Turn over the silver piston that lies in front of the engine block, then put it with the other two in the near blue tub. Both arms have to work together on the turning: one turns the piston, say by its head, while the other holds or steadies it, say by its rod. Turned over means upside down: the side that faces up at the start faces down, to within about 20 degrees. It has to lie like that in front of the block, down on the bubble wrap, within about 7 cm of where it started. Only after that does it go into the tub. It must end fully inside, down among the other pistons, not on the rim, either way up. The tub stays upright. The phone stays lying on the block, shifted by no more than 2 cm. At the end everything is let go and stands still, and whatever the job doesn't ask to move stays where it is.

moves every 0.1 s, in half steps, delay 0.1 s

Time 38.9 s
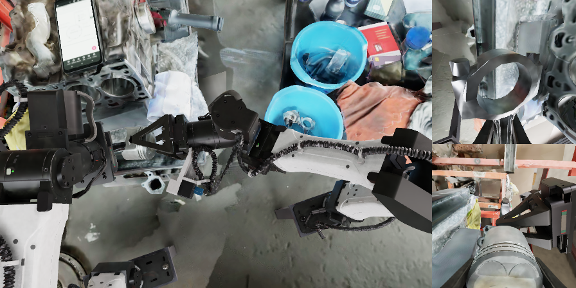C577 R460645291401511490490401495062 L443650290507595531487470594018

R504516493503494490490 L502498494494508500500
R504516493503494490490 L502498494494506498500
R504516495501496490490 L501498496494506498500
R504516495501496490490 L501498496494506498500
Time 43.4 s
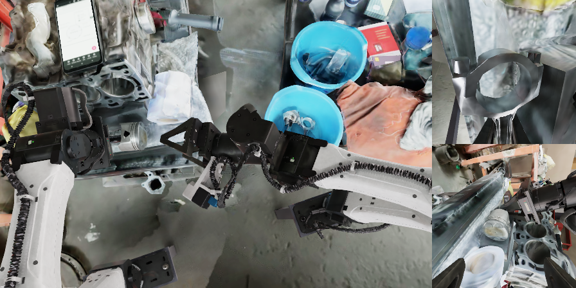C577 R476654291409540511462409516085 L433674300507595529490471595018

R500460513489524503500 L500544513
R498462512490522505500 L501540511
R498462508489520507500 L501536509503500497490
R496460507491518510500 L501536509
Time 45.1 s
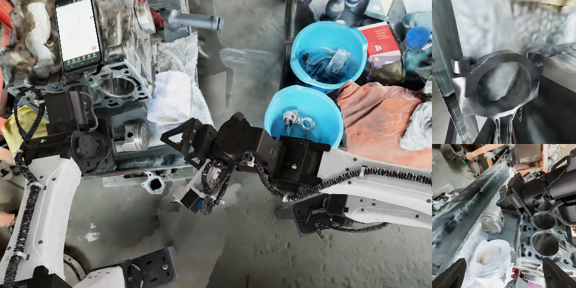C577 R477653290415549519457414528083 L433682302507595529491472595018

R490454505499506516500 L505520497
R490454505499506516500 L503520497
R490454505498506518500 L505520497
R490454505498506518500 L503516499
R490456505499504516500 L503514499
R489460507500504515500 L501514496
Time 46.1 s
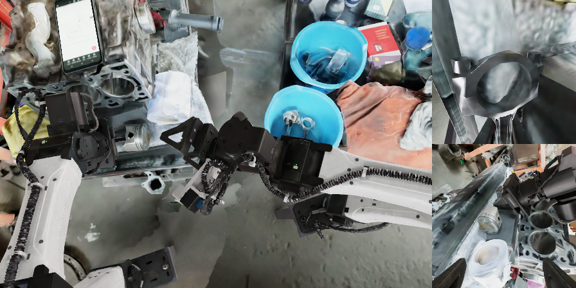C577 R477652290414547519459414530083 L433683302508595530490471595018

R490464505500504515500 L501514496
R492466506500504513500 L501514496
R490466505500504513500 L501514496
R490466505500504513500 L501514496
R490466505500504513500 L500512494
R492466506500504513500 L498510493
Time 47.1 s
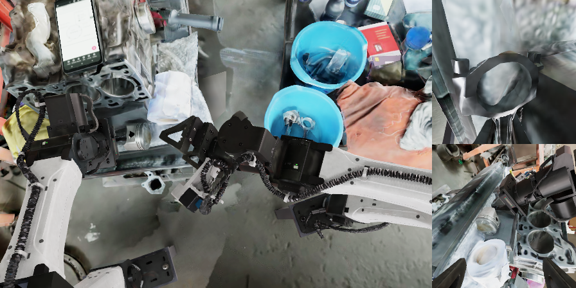C577 R476651291414547520460413530083 L434683303510594532489469595018

R492472504501502511500 L498510493
R492472504500502513500 L498510493
R492472504501502511500 L496510492
R492474504501502511500 L496508492
R492474504501502511500 L496508492495500503490
R492474504501502511500 L496508492495500503490
R492474504501502511500 L496508492495500503490
R492474504501502511500 L496508492494500505490
R492474504503502511500 L497508491494500505490
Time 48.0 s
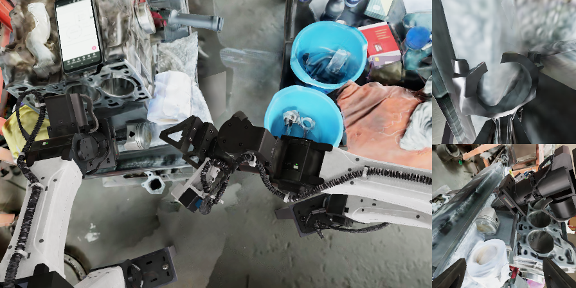C577 R476650291414546520460413531083 L434683303511594532489469595018

R494476505503502511500 L497508491495500503490
R495480503501500509500 L494506486492498504521
R497488501 L495504482491498503521
R497492501 L498488474491500501515
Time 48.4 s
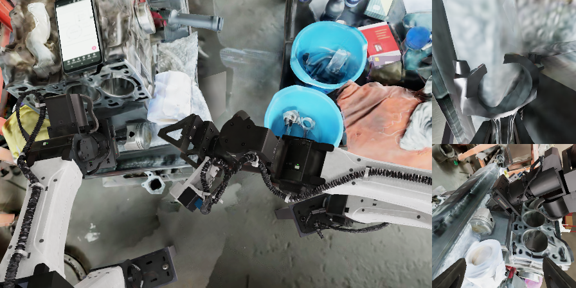C577 R476648291412544521463412530083 L434684303510594532489470595029

R499492502501502503500 L501470465490500499500
R496498505500506500500 L494444446490498499500
R494504511499510497500 L486416431492498498500
R481518513493520487492 L465398411501492498500
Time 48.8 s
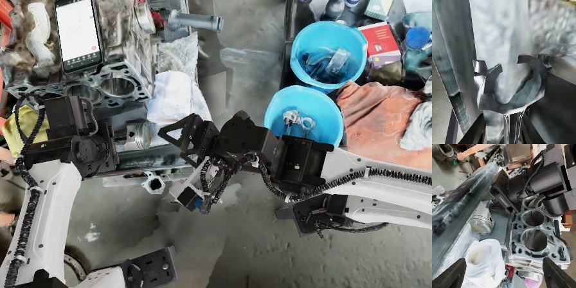C577 R476647291413543522464412531083 L432680298509595530488471595037

R472536516488530479492 L452396393503490497500
R457564516479542466490 L440406372506488495500
R457588518472550456494 L435416360506490494500
R457596518468556450491 L436424363508492496500
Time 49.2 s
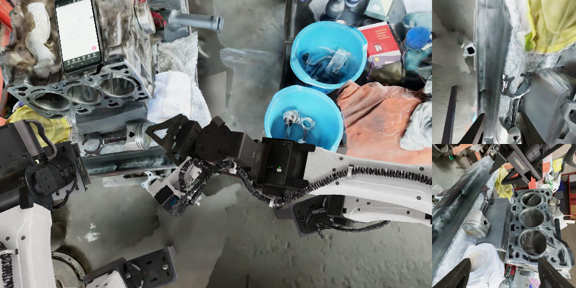C577 R467648292419551531463417542070 L417666282501593537476464590037

R461598517464560449493 L443426373511496497500
R468598515464560449490 L461436404511504499500
R475602513463560444494 L472442428510508501500
R478604510464560442491 L497456461508514502500
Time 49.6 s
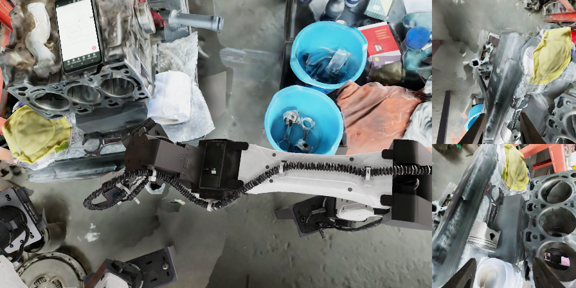C577 R453655293438569538465432565058 L402658262494592540466461585037

R481606507464562442493 L512466483506516500500
R488600505467556446490 L520474496505514497500
R495596503468552448494 L519476500505510497500
R503582505475540459500 L518474502505506497500
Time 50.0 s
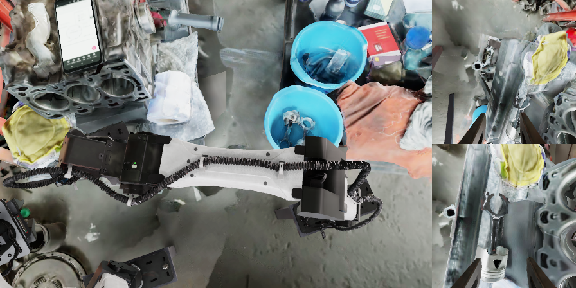C577 R441661294455581538475447581048 L402657260494591540471460587037

R505570504482532469500 L516474503506504495500
R527566502488520471500 L518476503506504495500
R534560500492512472500 L518476502506504495500
R538560499494506471500 L516476501506502495500
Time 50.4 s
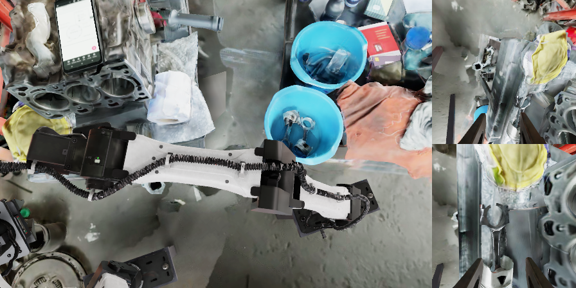C577 R436663295463585537486455588046 L402657260494591540472460587037

R534560500496504474500 L518476502506502495500
R529562501498502474500 L518476502506502495500
R529562501498500474500 L518476502506502495500
R529562501497500476500 L518476502506502495500
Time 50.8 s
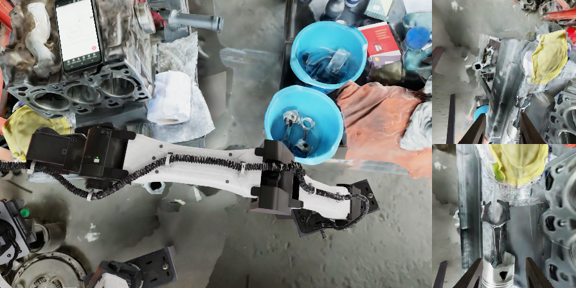C577 R437663295465586537486456589046 L402657260494591540472460587037

R527562500497500476500 L518476502506502495500
R527562500497500476500 L514480502506502495500
R527562500497500476500 L513486500
R527562500497500476500 L509494499
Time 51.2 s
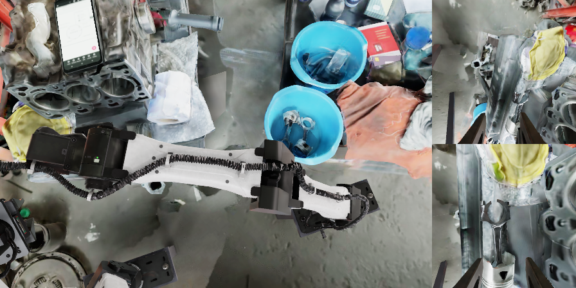C577 R437663295465586537486456589046 L403654261495591542472459587037

R527562500497500476500 L507496498
R526560498497500476500 L503496499
R524554497498500479500 L503494499
R518534497498500485500 L503496499
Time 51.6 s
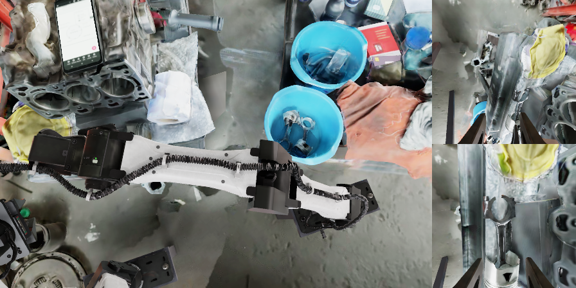C577 R439668294471588536483458589046 L403654260496591542472458586037

R513516500500500492500 L503494499
R508508500 L503494499
R508508500 L502496501
R508508502 L500494500
R508508502 L500494500
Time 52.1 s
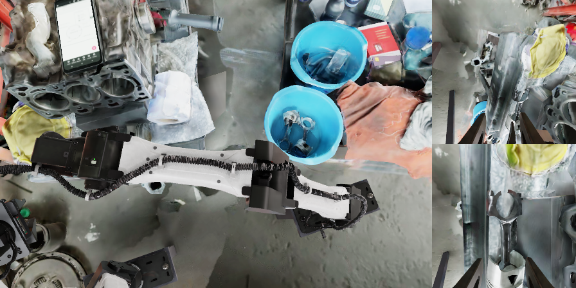C577 R440670294473589536482458589046 L404654260497591542471459586037

R506506502 L500494500
R506506500 L500496500
R506506500 L500496500
R506506502 L501496498
R508506502 L501496498
R508506502 L501496498
R506506502 L502496501
R506504502 L502496501
R506504502
R506504502
R506504502
R502510507501502498500
R498518512500504500500
R493536521502506501500
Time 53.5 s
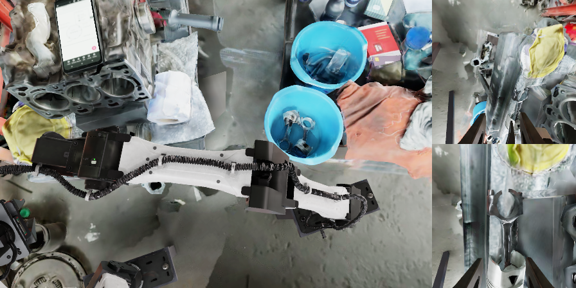C577 R440670294473589536482459589046 L404654260496590543472458586037

R488552530501508503500
R480558538501508504495
R476558543503508505495
R477538533502506507500
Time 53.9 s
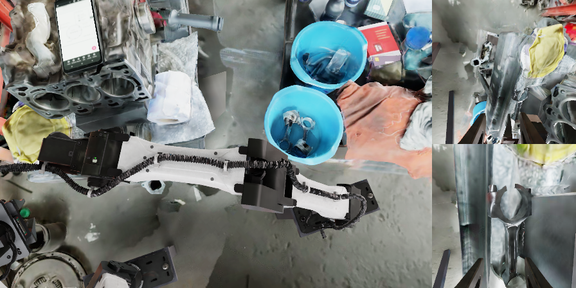C577 R440678297476590536484460590042 L404654260496590543472458586037

R479534527502502507500
R478528523502502507500
R478530523502500507500
R482532524501500504494
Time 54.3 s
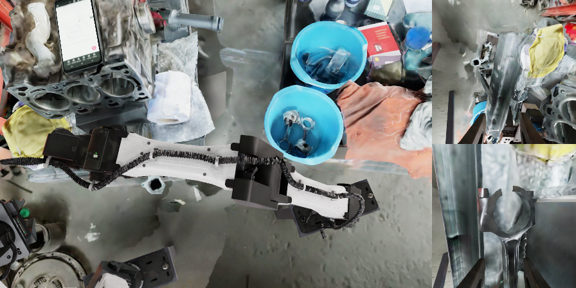C577 R439683299476590537485459590042 L404654260496590543472458586037

R487530521501500503494
R488524519
R491524516
R493526515
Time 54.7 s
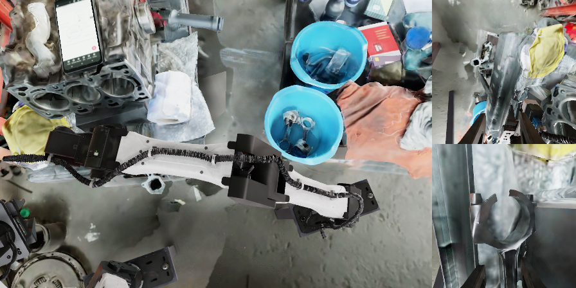C577 R438684301475589537486459590036 L404654260496590543472458586037

R494526513
R496526511
R498526512501498496464
R498526512501498496464
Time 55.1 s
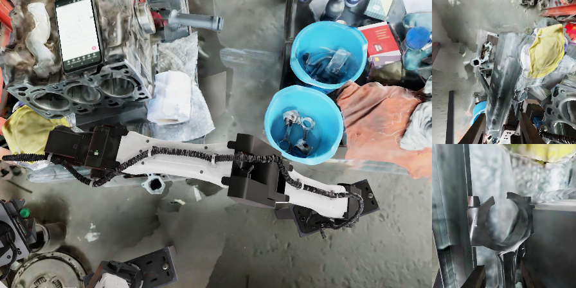C577 R437684301475589538486457589019 L404654260496590543472458586037

R500522506499498497481
R501518504497498497481
R501514503497498497481
R502510501
R502510501
R502510501
R502510501
R502510501
R502510501
R502510501
R502508501
R502508501
R502508501
R502508501
R502508501
R501508503
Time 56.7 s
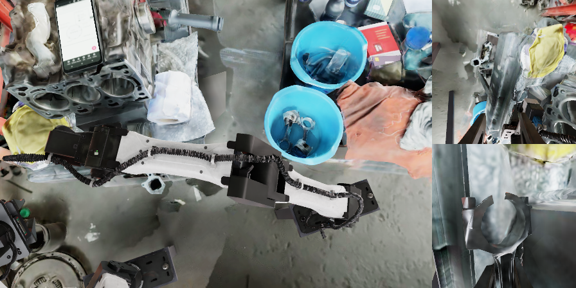C577 R437684301475589538486457589019 L404654260496590543472458586037

R501508503
R504502499
R509496497497500495490
R513478492498500493490
R514460488498500493490
R521432479499500497490
R523406474
R537382468503502509490
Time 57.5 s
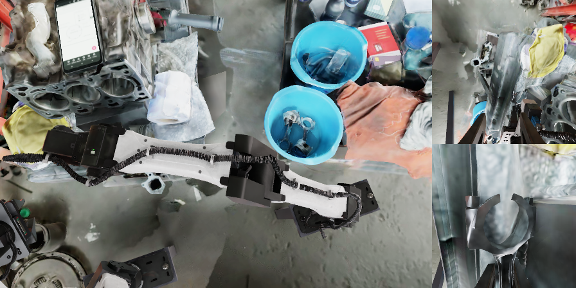C577 R440684300480591536483461590018 L404654260496590543472458586037

R551358466506502514490
R573346460508502521490
R590330461509502526490
R602332475509502532490
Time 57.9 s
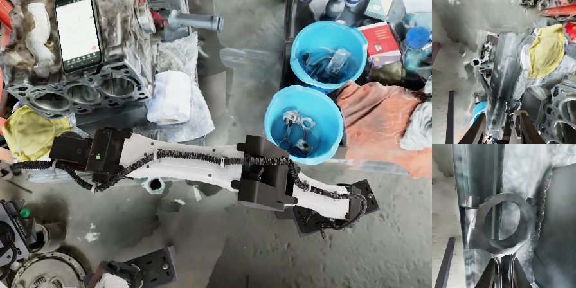C577 R451680295488594533480465591018 L404654260496590543472458586037

R604346491511502537490
R615380507510502535490
R618406518511502533490
R625426531511502531490
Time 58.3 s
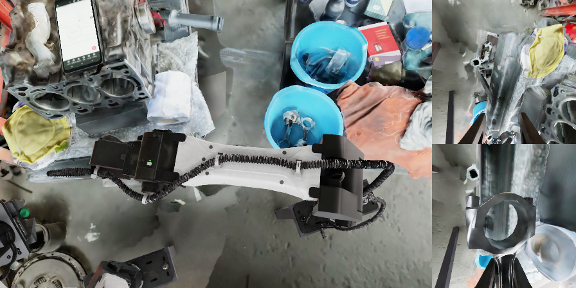C577 R476668291487594532481466592018 L404654260496590543472458586037

R627434538511500531490
R625438537511498531490
R621442534511494531490
R612454537513492531490
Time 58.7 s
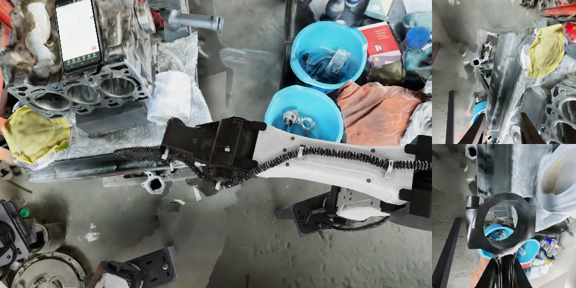C577 R499667295487594531484467593018 L404654260496590543472458586037

R609466541512490529490
R597484551512490529490
R586498559514488529490
R576516570516484528490
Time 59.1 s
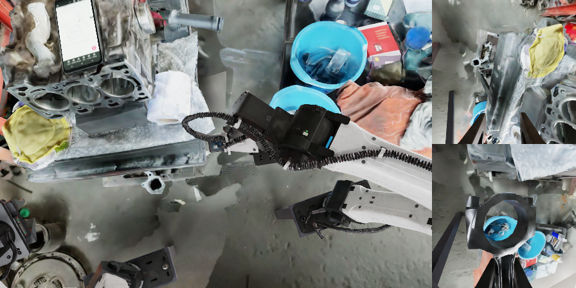C577 R526671302484595528490471595018 L404654260496590543472458586037

R569524580519480527490
R565528592522478524490
R565530600527474521490
R567532607530472518490
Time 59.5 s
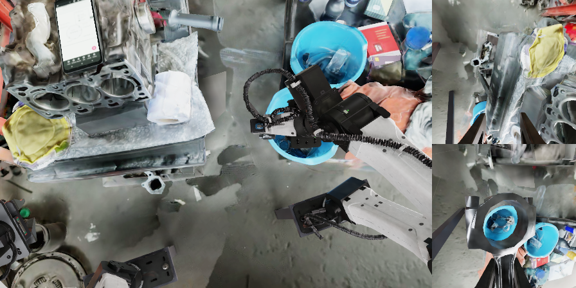C577 R546683311482596523496476597018 L404654260496590543472458586037

R572538613532472512490
R570548612533472508490
R569552614534474504490
R558564608535474503490
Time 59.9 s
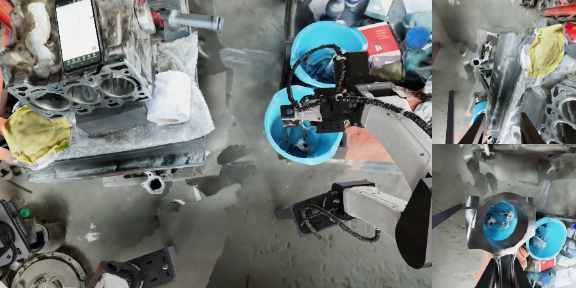C577 R560695321479596519495480598018 L404654260496590543472458586037

R552574607535478501490
R543586597534480500490
R536596591532482499490
R531600587529486501490
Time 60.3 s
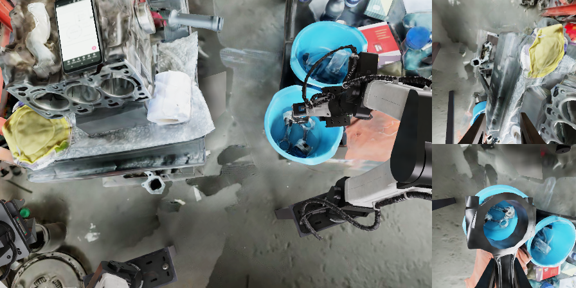C577 R571715329478596516490482598018 L404654260496590543472458586037

R531600587527488500490
R529594589529490501490
R528586599532492499490
R521572593534492498490
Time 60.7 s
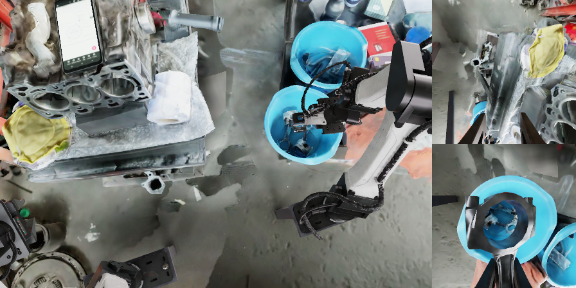C577 R575739330477597510488487598018 L404654260496590543472458586037

R513562579530492499490
R504542560525494501490
R500528548520494502490
R500504546520496502490
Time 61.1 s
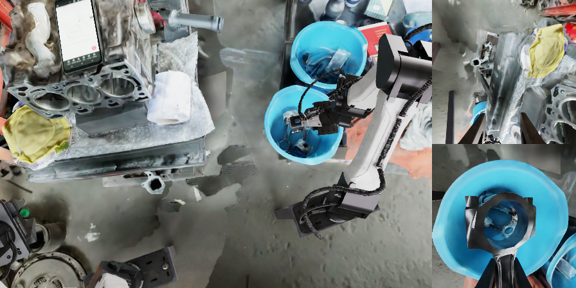C577 R577755333477597512487485598018 L404654260496590543472458586037

R500486548520496502490
R499476550520496502490
R499474550520496502490
R498474546520496504490
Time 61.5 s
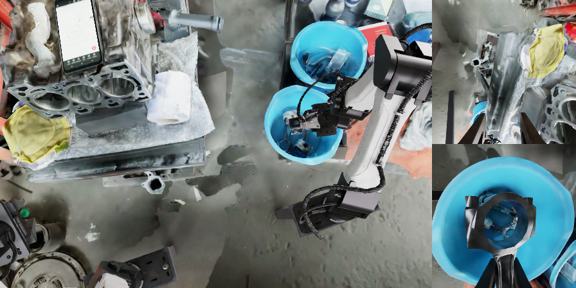C577 R577756333477597513486484598018 L404654260496590543472458586037

R497474543518496503490
R498476541518496503490
R498476541518496503490
R498476541518496503490
R498476539516496503490
R498476539516496503490
R498476539516496503490
R498476541518498503490
R498476541518498503490
R498476539516498503490
R496476539516498503490
R496476539516498503490
R498476539516498503490
R496476539516496503490
R497476537516498503490
R500500500500500500490
hold
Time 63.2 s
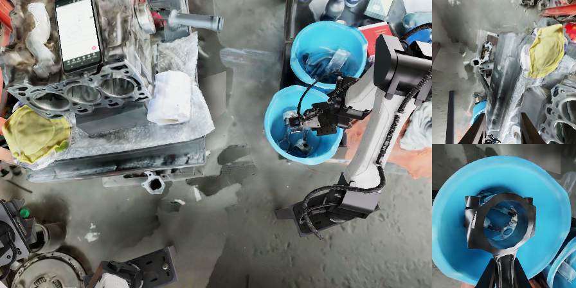C577 R577756334477596513486483598018 L404654260496590543472458586037

R501498504
R502488513
R505482523509500499490
R505482523509500499490
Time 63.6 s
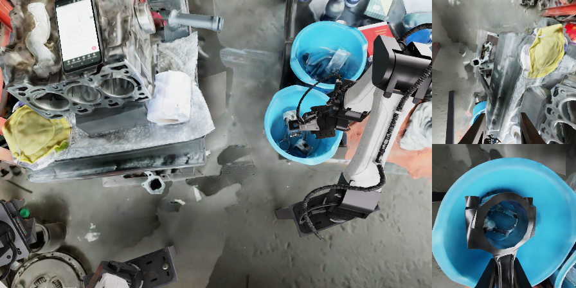C577 R577759331476597511486486598018 L404654260496590543472458586037

R506494533511500497490
R509508545515498498490
R511534558520498498490
R514550569521498498490
R513546571524498497490
R514546569523498499490
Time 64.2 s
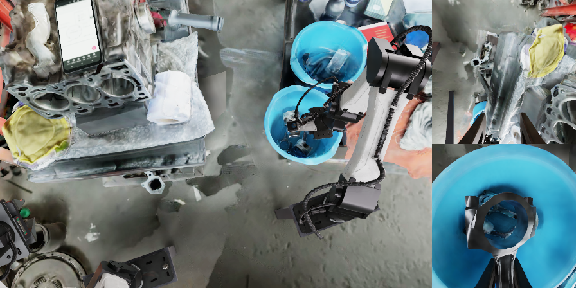C577 R578769334477597512487485598018 L404654260496590543472458586037

R513548567523496499490
R510546562521496498490
R505552550519496500490
R503552545516496501490
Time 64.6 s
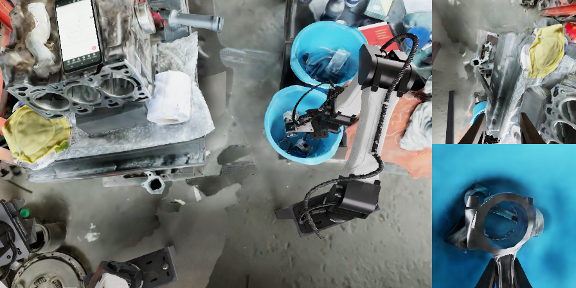C577 R579781337477596514487482598018 L404654260496590543472458586037

R503542543516496501490
R502538540515496500490
R504536541516496501490
R505534545516496501490
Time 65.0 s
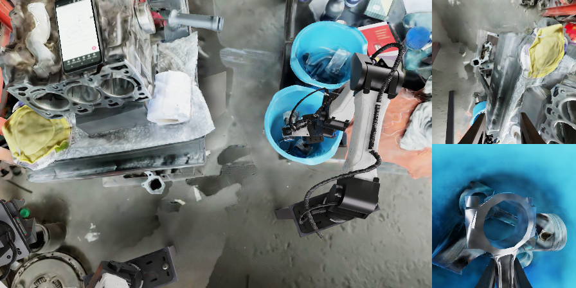C577 R579792336477596513486483598018 L404654260496590543472458586037

R503530543516498501490
R501516542515498500490
R501506542515498500490
R503494545515498500490
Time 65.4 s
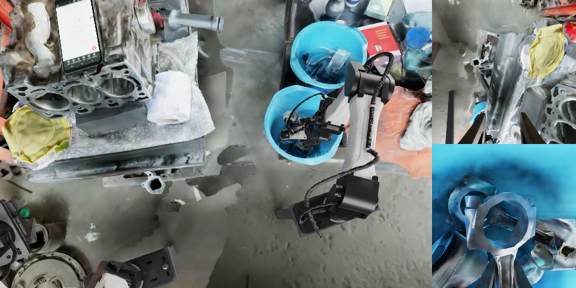C577 R579800336477596514486483598018 L404654260496590543472458586037

R502486547515498500490
R502480547515498500516
R503480545514498502516
R501480542514496502514
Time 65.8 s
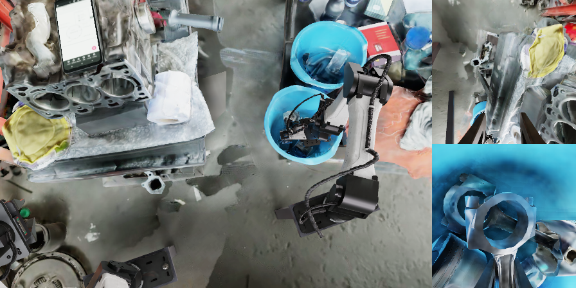C577 R579802337477596515486482597026 L404654260496590543472458586037

R499480535512498502500
R500480534510496501500
R499480535510496501500
R500474534512496502500
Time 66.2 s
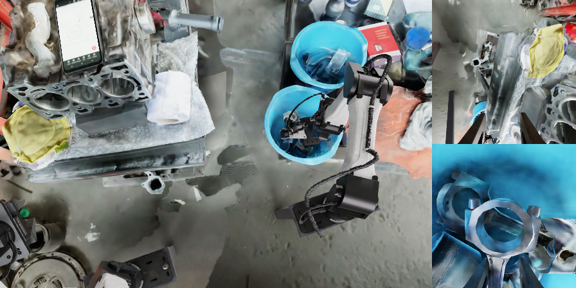C577 R579801338478596516486481597033 L404654260496590543472458586037

R502470532512498502500
R506448527512496502500
R512426523512496502500
R513392519510498501500
R515370519508498500500
R507348525508496500500
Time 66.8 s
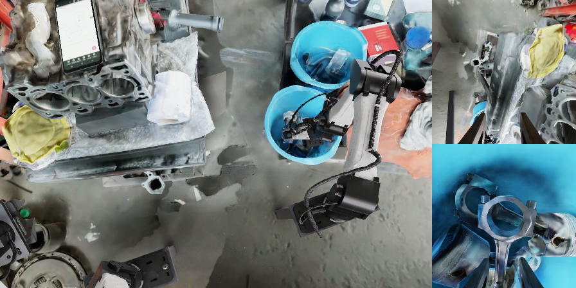C577 R581792334477596515487481597033 L404654260496590543472458586037

R503336530510496501500
R499330525508496502500
R494332513503496503500
R490354505503496503500
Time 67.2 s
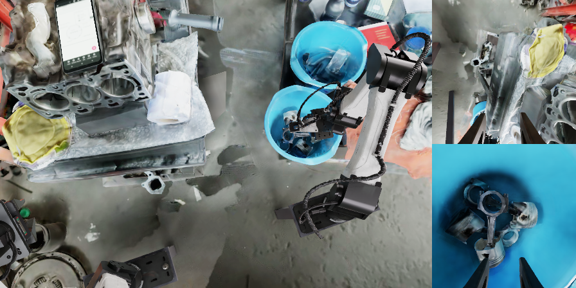C577 R582768337478596519486478597033 L404654260496590543472458586037

R489374501
R488416498
R489444501501496504500
R488466498
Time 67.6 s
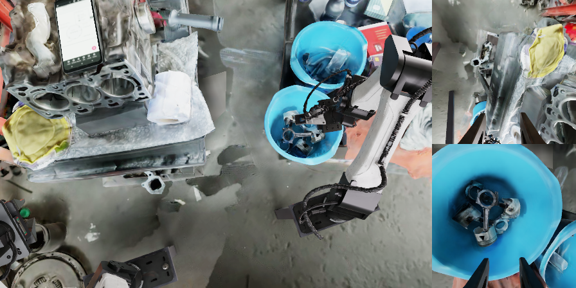C577 R582755338478596520486477596033 L404654260496590543472458586037

R487472496
R489470501
R491470503505496504500
R490470505505496504500
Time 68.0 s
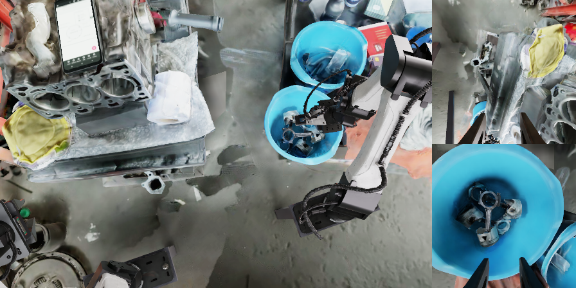C577 R582755337478596518486478597033 L404654260496590543472458586037

R489470507506496502500
R491470510506496502500
R493470510506496502500
R493468510506496502500
R493468510506496502500
R493470510506496502500
R493470510506496502500
R493468510506496502500
R493468510506496502500
R493470510506496502500
R493470510506496502500
R493470510506496502500
R493470510506496502500
R493468510506496502500
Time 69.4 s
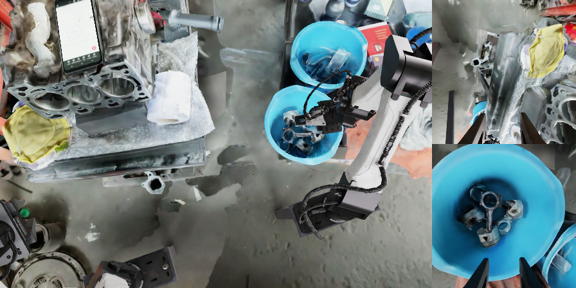C577 R582755337478596518486479597033 L404654260496590543472458586037

R493472510506498502500
R493480508
R493490502
R494490500
